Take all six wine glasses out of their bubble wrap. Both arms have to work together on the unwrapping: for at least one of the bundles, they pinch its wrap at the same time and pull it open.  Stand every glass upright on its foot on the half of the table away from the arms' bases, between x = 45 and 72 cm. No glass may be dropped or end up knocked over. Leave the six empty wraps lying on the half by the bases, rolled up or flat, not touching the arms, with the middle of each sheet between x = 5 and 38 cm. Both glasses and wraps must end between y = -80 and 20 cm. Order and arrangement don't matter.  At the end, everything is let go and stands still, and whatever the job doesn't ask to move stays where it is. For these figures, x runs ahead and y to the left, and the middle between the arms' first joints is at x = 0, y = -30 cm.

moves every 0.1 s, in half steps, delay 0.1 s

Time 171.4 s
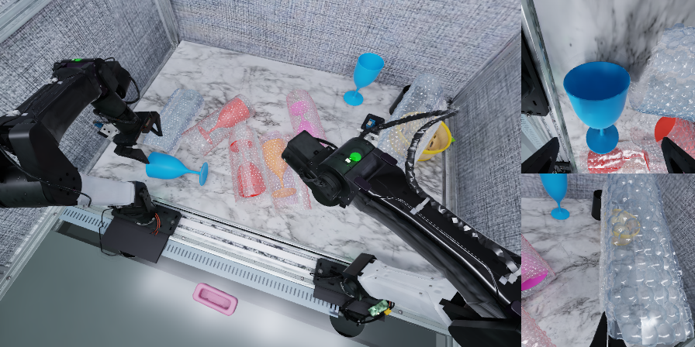C563 R562618317564556552573476436001 L424648343521597491517505598093

R580526487503554482499 L507496470487498498500
R575528486501554483499 L507496470487498498500
R572528487499552484499 L505496471487498498500
R570530488498552486499 L505494471487498498500
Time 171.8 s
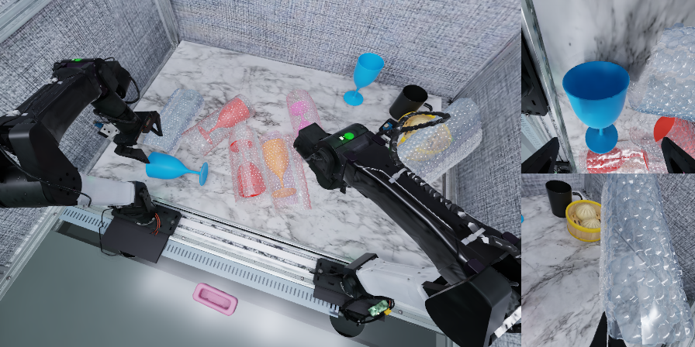C563 R572624317578555531550476417001 L424648344522597491517505598093

R566530489498552488499 L507494470487500498500
R562532491497552490499 L507494470487500498500
R558534490498552492499 L507494470487500498500
R554534491496550495499 L505496469487498498500
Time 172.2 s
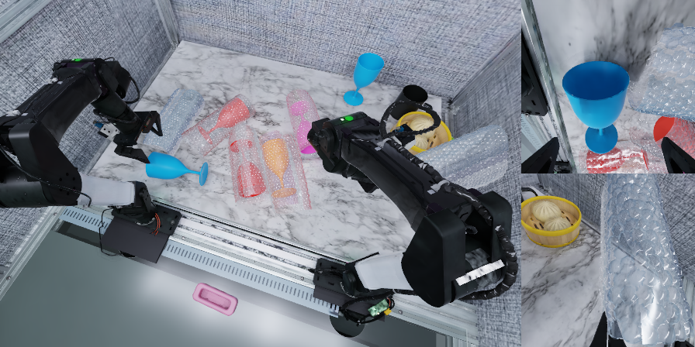C563 R582631317584553507523475406001 L424648344522597491517505598093

R538550494494538502499 L505496469487498498500
R520564498493524511499 L507494470487500498500
R507576502493514517499 L507494470487500498500
R504584511504508518499 L507494470487500498500
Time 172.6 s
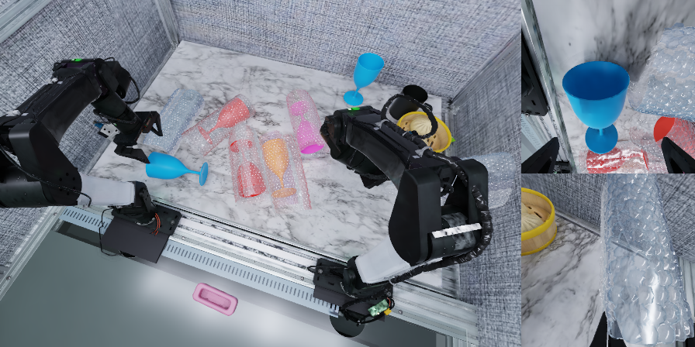C563 R588640319582557490504477403001 L424648344522597491517505598093

R502586514509502516499 L505494471487500498500
R503578516513500513499 L505494471487500498500
R504554511508498506499 L505494471487500498500
R504544511509498503499 L507494470487500498500
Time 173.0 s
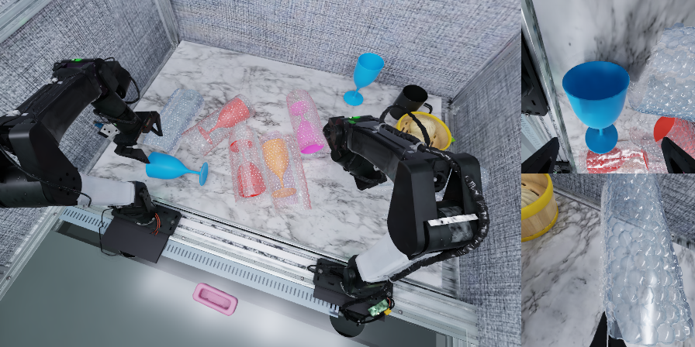C563 R587652322575566493503486401001 L424648344522597491517505598093

R506540504506498500499 L507494470487500498500
R506542498504500501499 L505494471487498498500
R507538496501500502499 L505494471487500498500
R508534491498500501499 L505494471487500498500
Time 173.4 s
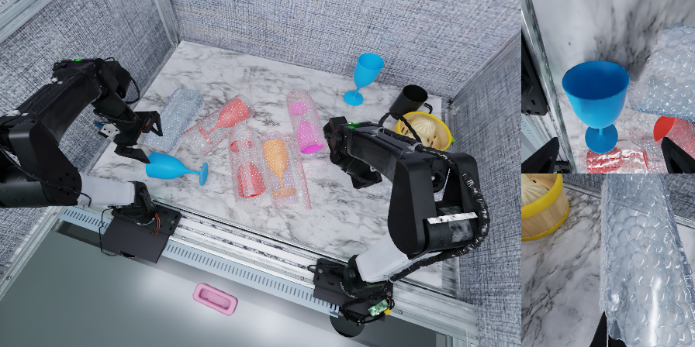C563 R587657326573568500504496400001 L424648344522597491517505598093

R507530489496500499499 L505494471487500498500
R506528487496500499499 L505494471487500498500
R508528485493500498499 L505494471487500498500
R509528482493500498499 L504496473487500500500
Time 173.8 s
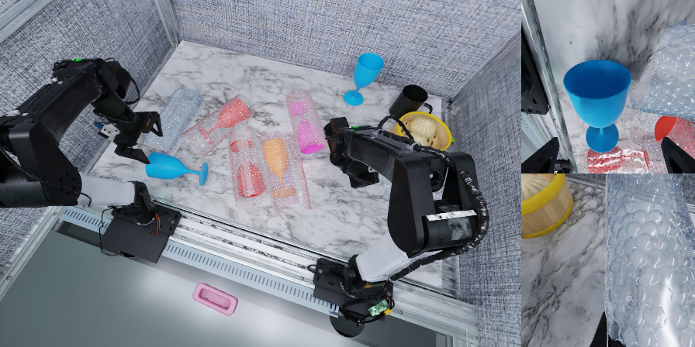C563 R586660329571570504503502400001 L424648343522597490517506598093

R508524480492498496499 L502496480491500499500
R510518478491498497499 L501498489
R509512476488500495499 L500498494
R509508476488500495499 L501498496
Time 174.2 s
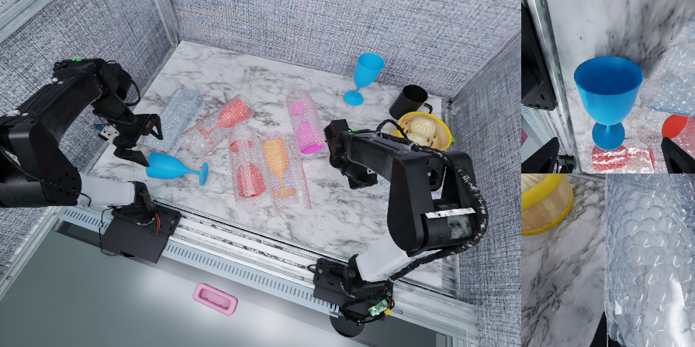C563 R586663329570571506504505400001 L425648340523596486517510598093

R509508474487500494499 L501498496
R509508474487500494499 L499498496
R509508474486500494499
R510508474486500494499
R509506474486500494499
R509506474486500494499
R510506474486500494499
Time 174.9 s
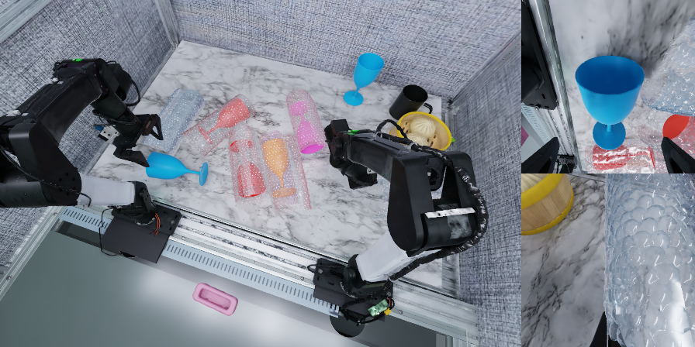C563 R586663329570571506504505400001 L425648340523596486517510598093

R509506474486500494499
R509506474487500494499
R509506474486500494499
R510506474486500494499
R510506474486500494499
R509506474487500494499
R509506474486500494499
R510506474486500494499
R510506474486500494499
R509506474487500494499
R509506474487500494499
R509506474486500494499
R510506474486500494499
R510506474486500494499
R509506474487500494499
R509506474486500494540 L496524499508500499500
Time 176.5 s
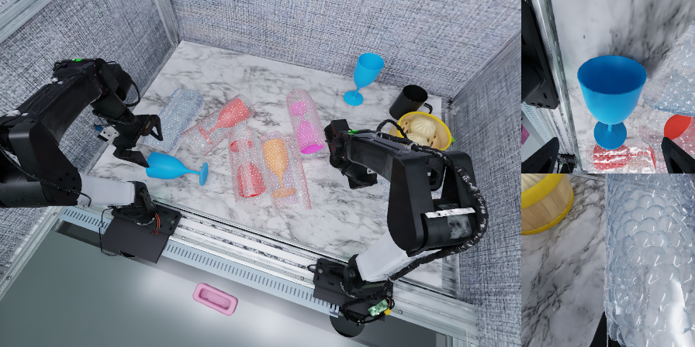C563 R586663329570571506504505400001 L425647340523596485517511598093

R509506474486500494540 L492546496516500499500
R509506474487500494535 L494568494520502498500
R510506474487500494510 L499574498520504498500
R496500474487500494506 L507572510516504499500
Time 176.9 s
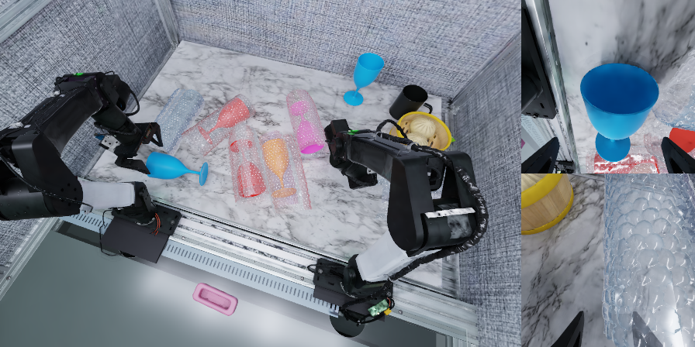C563 R586663329570571506504505400046 L424654337524597489516507598093

R481496473487500494500 L512570517514504498500
R461486470486500494500 L514562518512502498500
R443478474486500494500 L516556518510502499500
R451452472487502494500 L513542513506500500500
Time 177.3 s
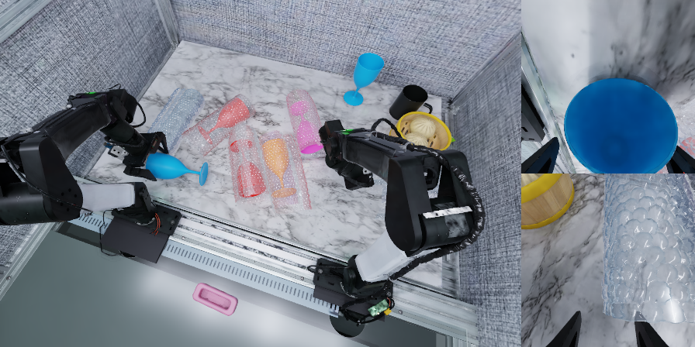C563 R582662329570571507504505400049 L425663337524597493518502598093

R468432466485504492500 L509530510
R487430460484504490500 L505518509
R500446460484504490500 L506514504502496499487
R506466460484502490500 L504514501499498498487
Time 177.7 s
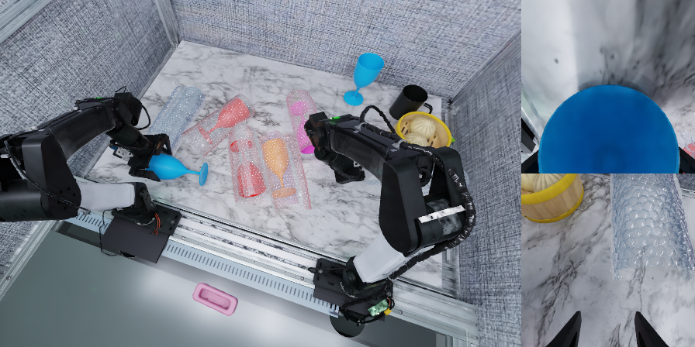C563 R574655330569572506504505400049 L426666338524597495519500598090

R511480463486502490500 L504514499499498498492
R509482470489500491500 L504514499
R509484474491500492500 L506512498
R507484477491498492500 L506512498
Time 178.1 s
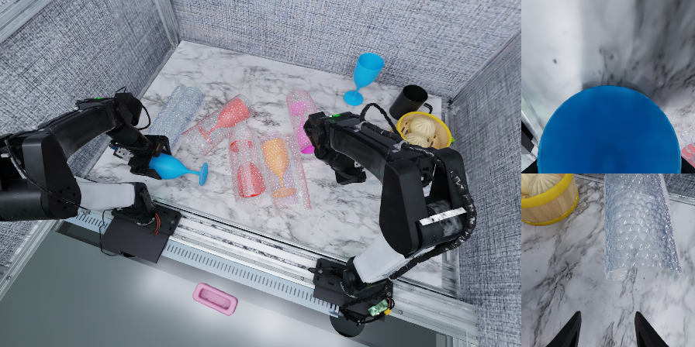C563 R575653328570572504502503400049 L426667338524597495518500598080

R507484477491498492500 L506512498500500500486
R507484477491498492500 L504512499500498500486
R508484479491498492500 L504512499500498500488
R508484479491498492500 L504512499500498500488
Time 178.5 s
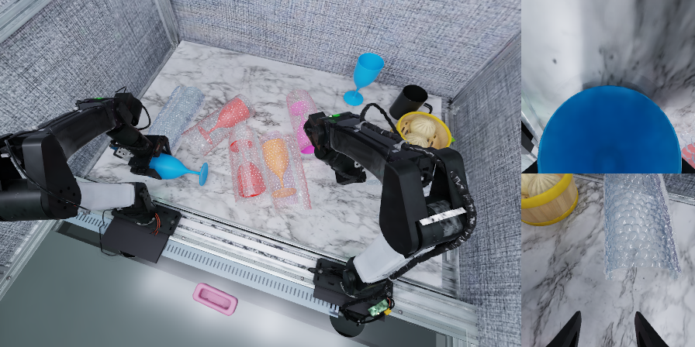C563 R575653328570572504502503400049 L426667338524597495518500598079

R508484479491498492500 L504512499500498500488
R508484479491498492500 L504512499
R508484479491498492500 L504512499
R507484481491498492500 L504488499
R508488485494498494500 L504466499
R508492491496498495500 L504444499
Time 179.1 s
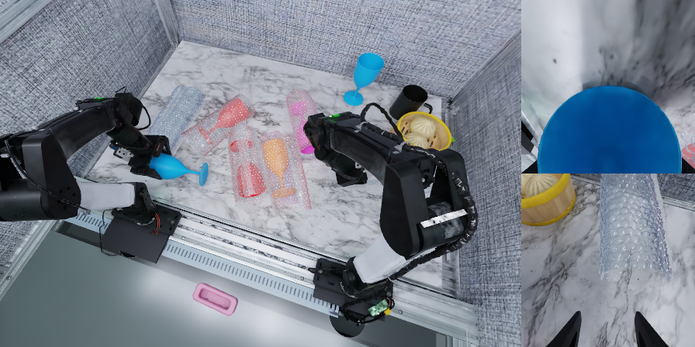C563 R575652326570571502503500400049 L426666338524597495518500598079

R507494496 L502426499
R505494496 L505418515505508503490
R505496496 L509418522510516505490
R505496496 L512420532514520510490
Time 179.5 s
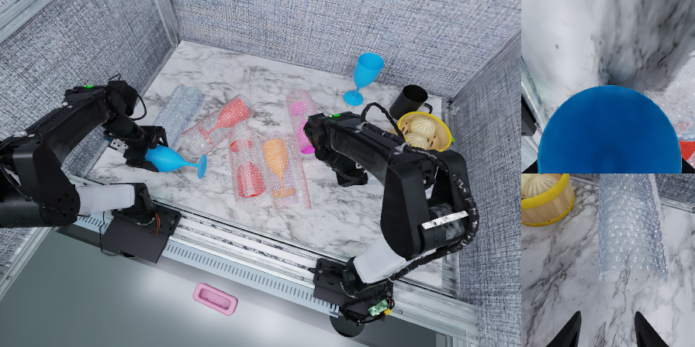C563 R575652326570571502503499400049 L427656341524597499519496598079

R505496496 L510424537516522512490
R505496496 L507424540517522513490
R505496496 L504426545519522515490
R506496498 L502428552522524516490
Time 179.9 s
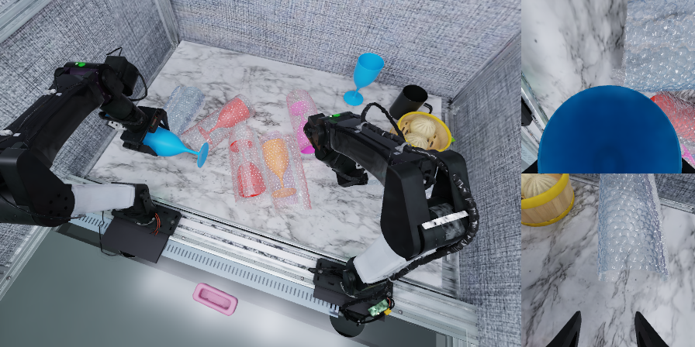C563 R575652326570571501503499400049 L430644348521598507530487595079

R506496498 L499430557522524516490
R504498499 L497432562523524518490
R504500499 L494450546518518515490
L493454551519518515490
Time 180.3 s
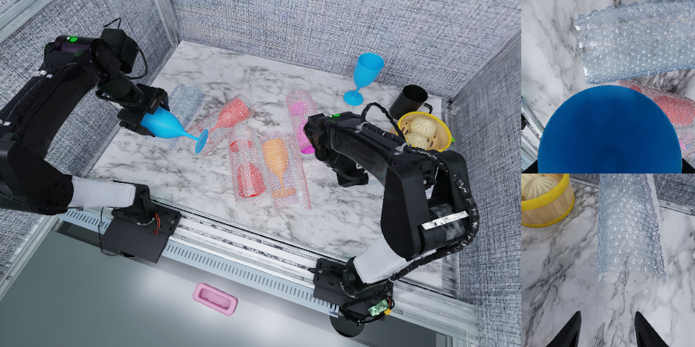C563 R575651326571570501503499400049 L431633358517597516540479589079

L492452559520520517490
L493442576524524517490
L496452564523520514490
L492458566524520515490
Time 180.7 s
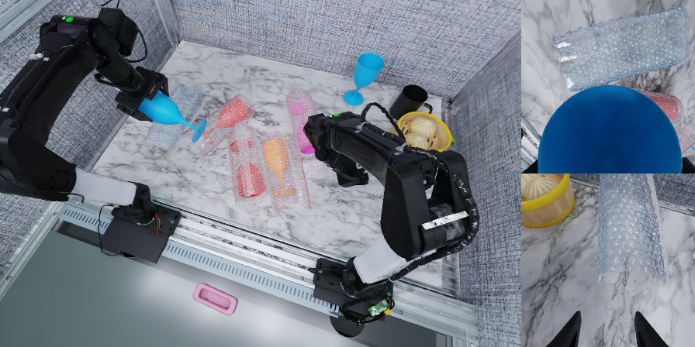C563 R575651326571570502503499400049 L431627366513597522548475584079

L490460575526520517490
L491452595530522520490
L492460580526518517490
L491462583529520518490
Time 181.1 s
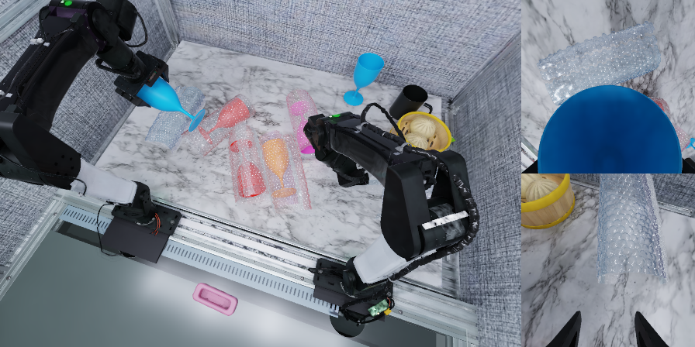C563 R575651326572570502503499400049 L431623375510595528556471578079

L490466587531522519490
L491462602535524523490
L491464614539524523490
L490464619541524524490
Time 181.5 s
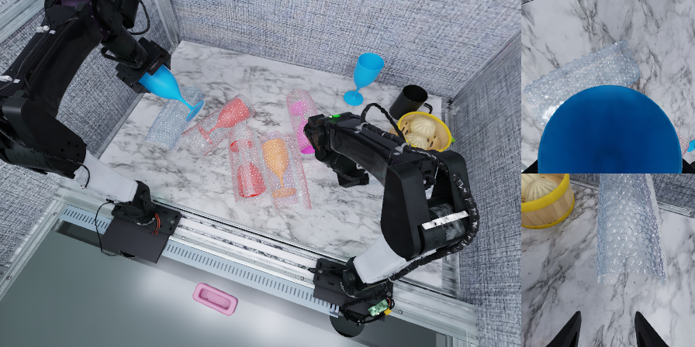C563 R575651326572570501503499400049 L430621385506593536565469570079

L490466612541522523490
L491466616541524524490
L493466622544524526490
L492466614543522524490
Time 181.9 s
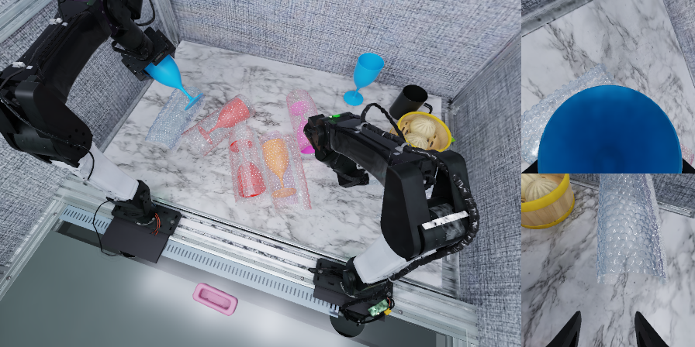C563 R575651326572570501503499400049 L430621398503589546575467558079

L492468618546522525490
L492468620548522526490
L492470612544520526490
L490478612544518526490
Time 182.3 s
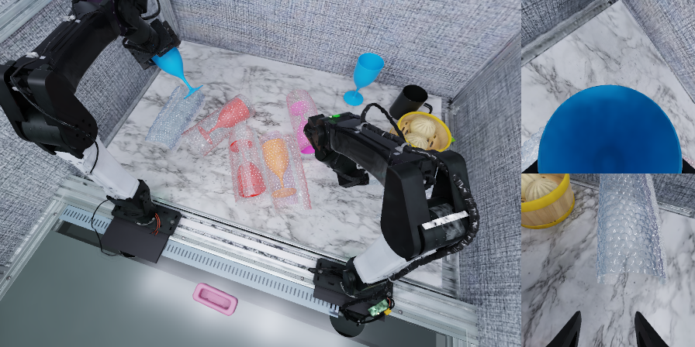C563 R575651326572570501504498400049 L431620411502581558583467544079

L489482615545518528490
L488480607542516526490
L486480612544516526490
L487476616547518527490
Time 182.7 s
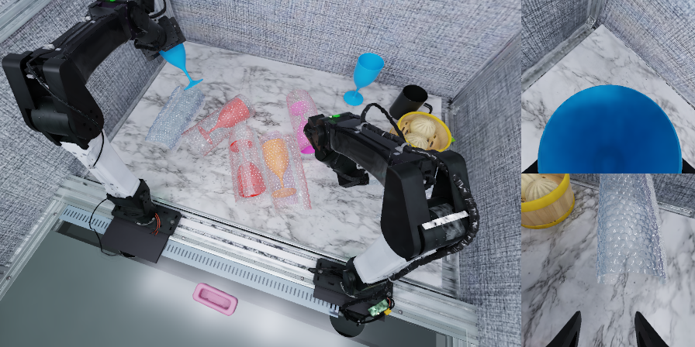C563 R575651326572570502504499400049 L431623424501573568590470532079

L487474609544516526490
L488474613546516525490
L489472617547516527490
L490464612548516525490
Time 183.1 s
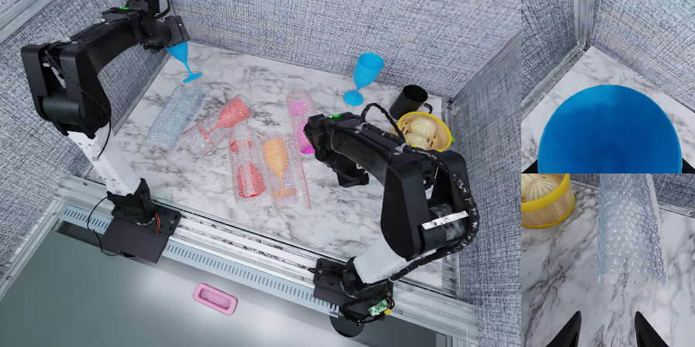C563 R575651326572570502504499400049 L431626436501565576595476520079

L491460614550518526490
L492448620554520525490
L495436615554518523490
L498436610553518521490
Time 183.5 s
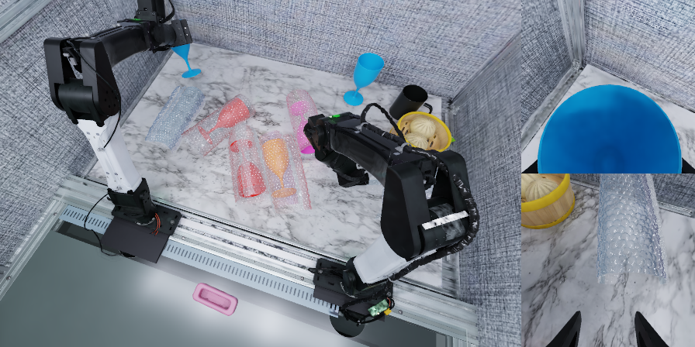C563 R575651326572570502504499400049 L429632449501556583598484510079

L499438595550518520490
L500440586548516518490
L499442576545514517490
L497440564540512514490
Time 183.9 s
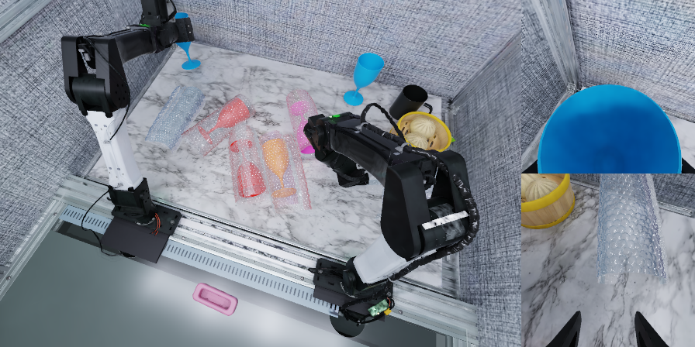C563 R575651326572570502504499400049 L430633460504547588600491501079

L498442551537510511490
L495442544534508508490
L496448541532506507490
L496454539532506507490
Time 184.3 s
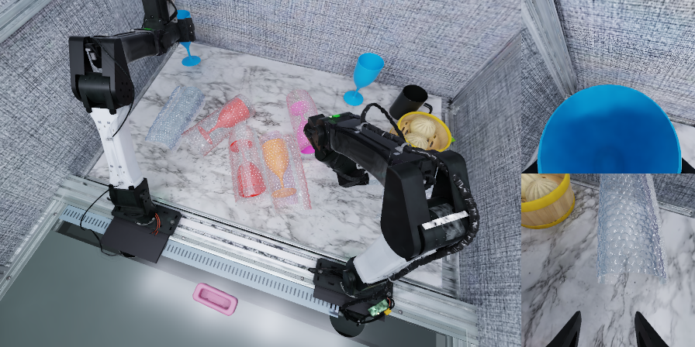C563 R575651326572570502504499400049 L430634465506541591600495496079

L496456539530504507490
L495458537530504507490
L492454534527504506490
L493448530527502504490
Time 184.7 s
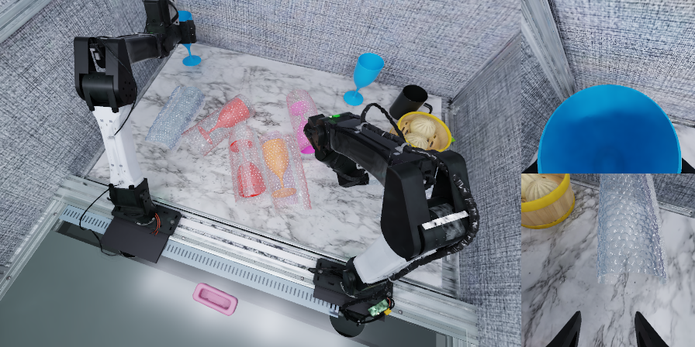C563 R575651326572570502504499400049 L431636467507539592600497494079

L492442528527502504490
L494440527527502504490
L493442525524502503490
L493444525524502503490
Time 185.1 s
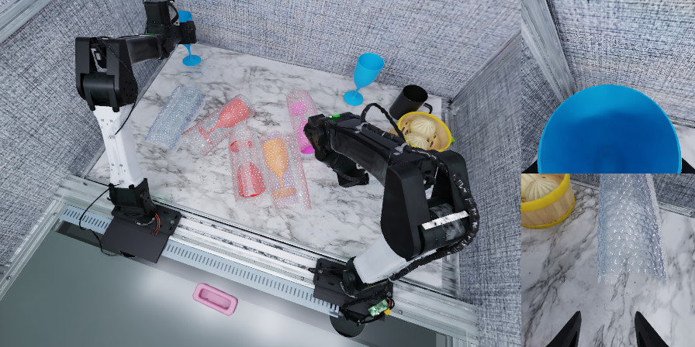C563 R575651326572570502504499400049 L431636467507538592600498493079

L493446523524502503490
L493446523524500503490
L493448523522500503490
L493450523522500503490
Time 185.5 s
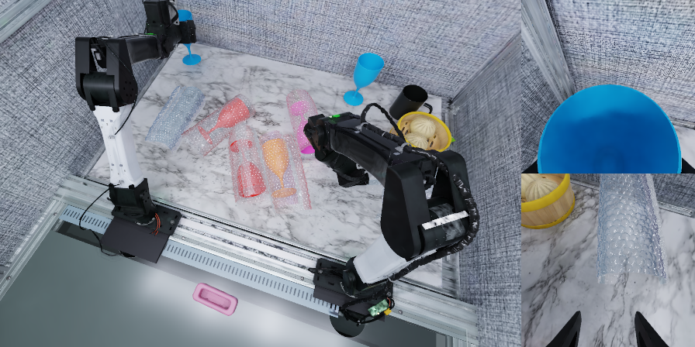C563 R575651326572570502504499400049 L431636467508537593600498493079

L493450523522500503490
L493450523522500503490
L493448523522500503490
L493450523522500503490
L493452519520500502490
L493458517518500503490
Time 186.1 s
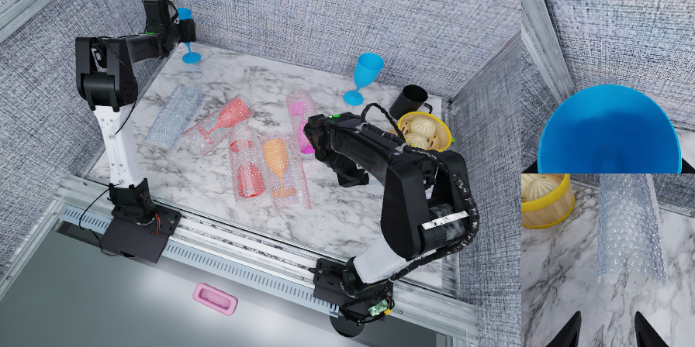C563 R575651326572570502504499400049 L431634468508535593600498492079

L493460517517500501490
L493460517517500501490
L493460517517500501490
L495462516517500501490
L495462516517500501490
L496464514515500501490
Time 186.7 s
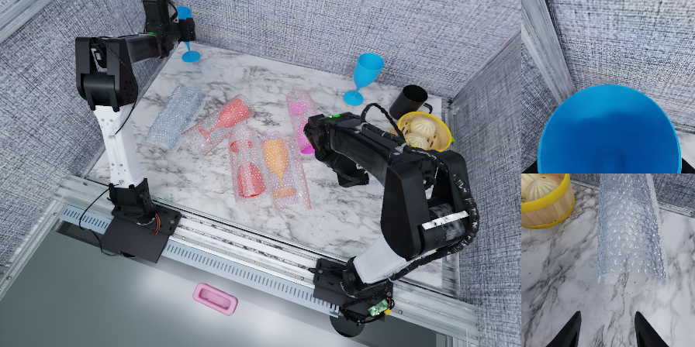C563 R575651326572570502504499400049 L430634469507534594600499493079

L497470511513500502490
L497472509511500503490
L497474509511500501490
L497474509511500501490
L497480509509500501490
L497486509507500502490
L497490509507500502490
L497496509504500501490
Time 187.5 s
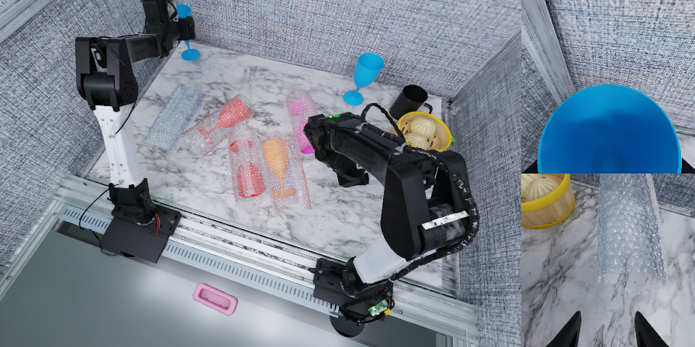C563 R575651326572570502504499400049 L430633469507533594600499493079

L496500508503500501490
L496498508
L496498508
L496502508503500501490
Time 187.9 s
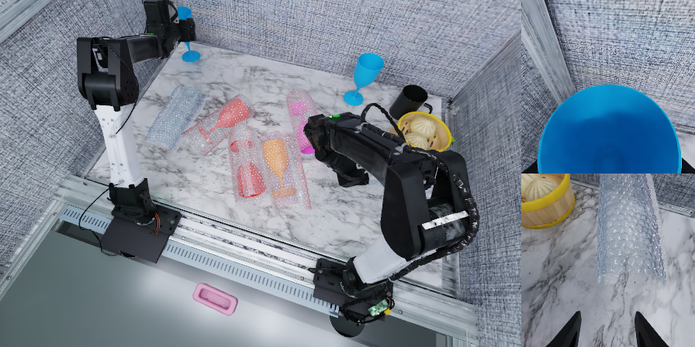C563 R575651326572570502504499400049 L430635469507534594600499493079

L496504508
L496504508
L496504508
L497502505
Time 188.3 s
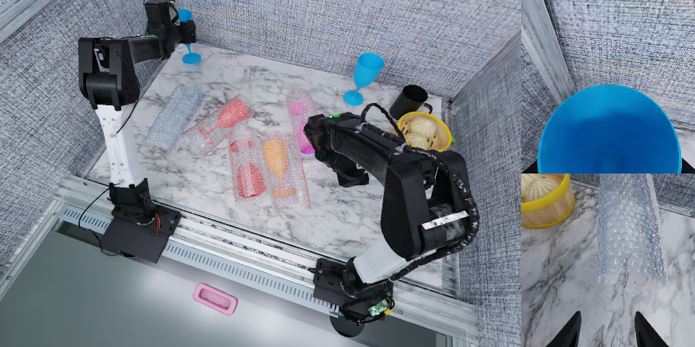C563 R575651326572570502504499400049 L430637470507535593600499493079

L497504505
L497506505
L497508505
L497514503
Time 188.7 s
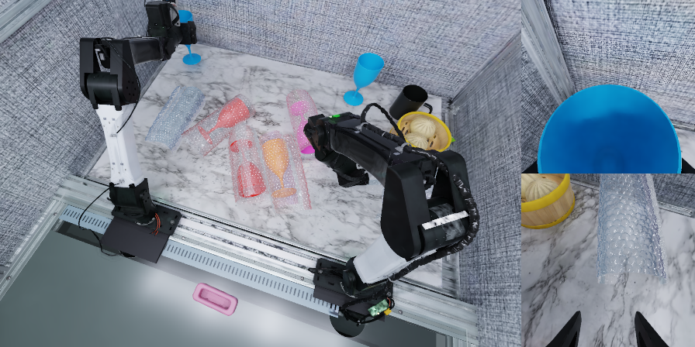C563 R575651326572570502504499400049 L430638470507535593600499493079

L497520503
L496518501
L496520501
L496518501
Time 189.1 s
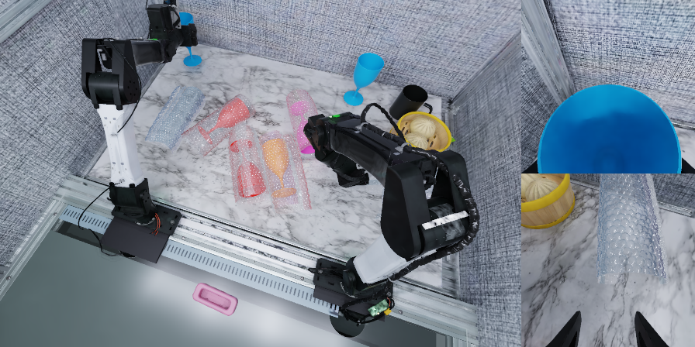C563 R575651326572570502504499400049 L430640470507535593600499493079

L496516501
L497516503
L496518501
L496516501
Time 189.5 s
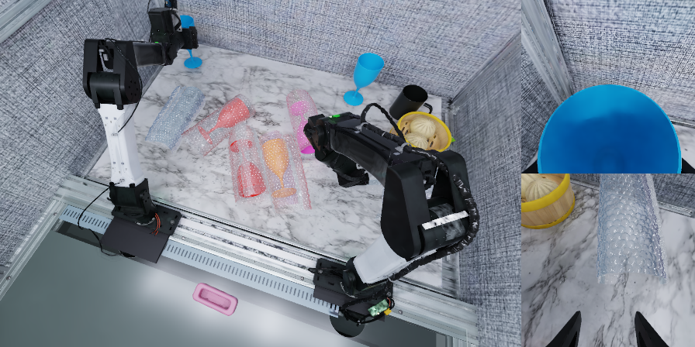C563 R575651326572570502504499400049 L430642470507535594600499493079

L496520501
L496526499
L496528499
L496534499
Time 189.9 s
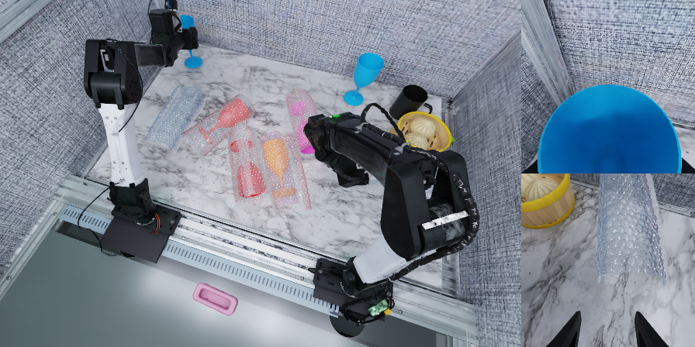C563 R575651326572570502504499400049 L430642470507533594600499493079

L496540499
L500500500500500500490
L500500500
hold
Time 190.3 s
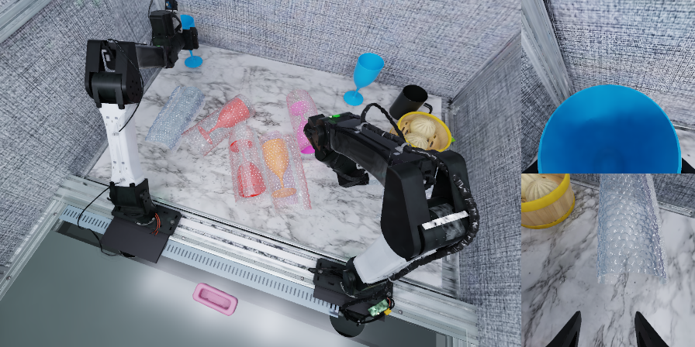C563 R575651326572570502504499400049 L430642471507531595600499493079

hold
L500502500500500500514
L499502498500500500512
L499502498500500500509
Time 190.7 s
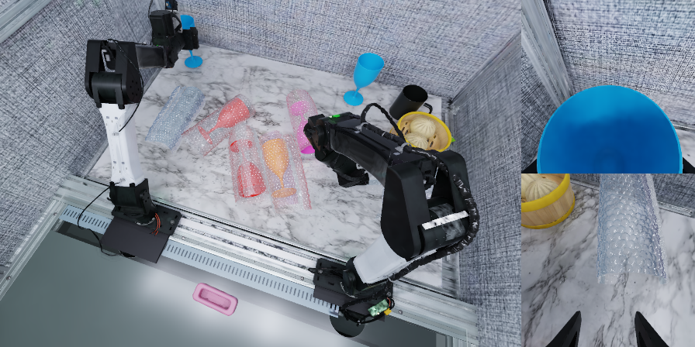C563 R575651326572570502504499400049 L430643471507531595600499493086

hold
hold
hold
hold
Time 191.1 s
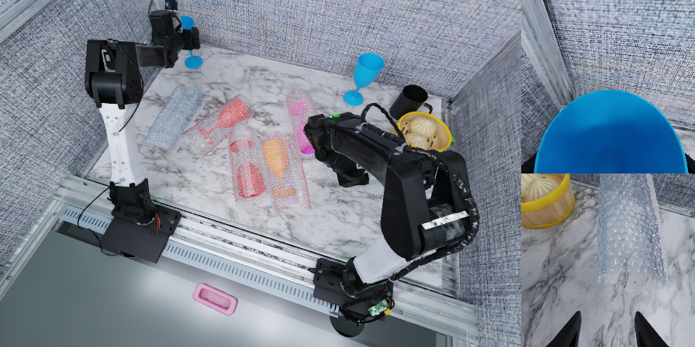C563 R575651326572570502504499400049 L430643471507531595600499493091

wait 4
L499500496
L498498494
L497480478
L496460461
L496438449506500500500
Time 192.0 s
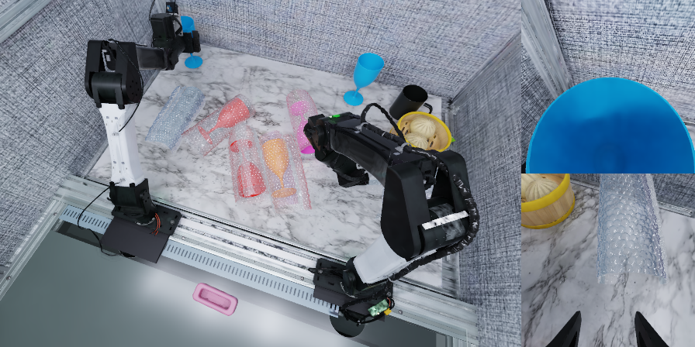C563 R575651326572570502504499400049 L430646469507534594600499493091

L496406449515500500500
L494382435519500500500
L493374420519500500500
L498404410510506499500
